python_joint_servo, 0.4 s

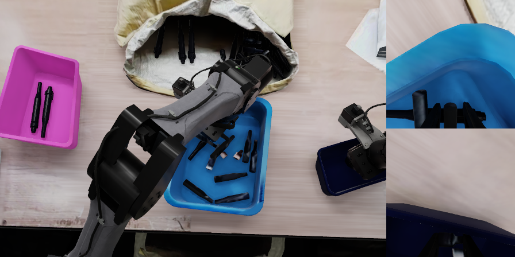R joints -16 106 67 -43 -11 -53, 352 -292 30, 18 15 -97, 62 -79 -1, 30. L joints -31 128 99 -63 -14 -95, 381 48 28, 11 22 -97, 89 -46 -1, 30. Camera 54 29 812, 37 6 -93, 16 -99 0
right.servo_j([-0.272, 1.850, 1.178, -0.750, -0.186, -0.933])
right.gripper.move(0.030)
left.servo_j([-0.550, 2.225, 1.735, -1.097, -0.240, -1.652])
left.gripper.move(0.030)

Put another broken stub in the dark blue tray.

right.servo_j([-0.273, 1.847, 1.174, -0.750, -0.186, -0.934])
right.gripper.move(0.045)
left.servo_j([-0.549, 2.228, 1.739, -1.105, -0.236, -1.652])
left.gripper.move(0.000)
